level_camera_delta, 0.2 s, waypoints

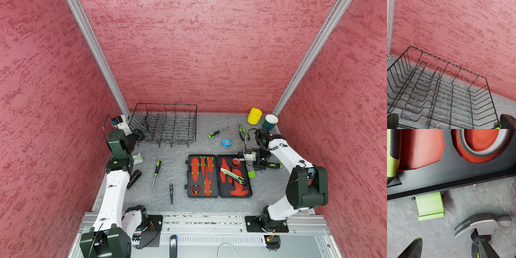R 359 811 387, 5 100 -1, 24 -1 97, 57. L -269 587 483, 5 21 98, 90 -43 5, 99. Camera 898, 1 78 62, 100 -1 0

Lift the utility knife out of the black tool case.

R470496493502514503499 L500500500
